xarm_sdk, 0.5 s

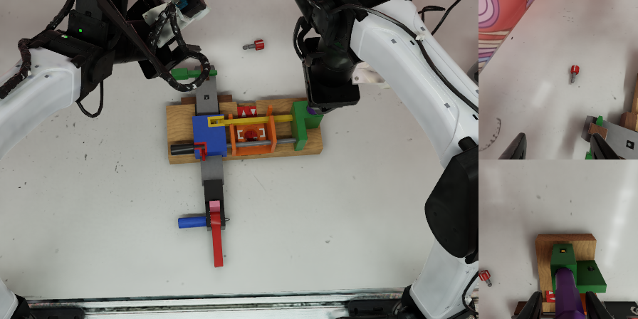R 334 -163 129, 0 -2 -100, -100 -6 0, 40. L 442 45 127, 46 -64 -61, -88 -43 -21, 54. Camera 0 0 854, 31 -5 -95, -3 -100 4
right.set_servo_cartesian([333.6, -162.6, 129.2, 179.9, -1.1, -86.8])
right.set_gripper_position(372)
left.set_servo_cartesian([441.6, 45.2, 127.2, -160.8, -49.6, -79.0])
left.set_gripper_position(499)

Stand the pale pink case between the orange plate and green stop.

right.set_servo_cartesian([328.2, -191.5, 182.3, 182.7, 0.6, -64.5])
right.set_gripper_position(371)
left.set_servo_cartesian([541.5, 176.7, 95.9, -177.8, -40.3, -20.6])
left.set_gripper_position(494)
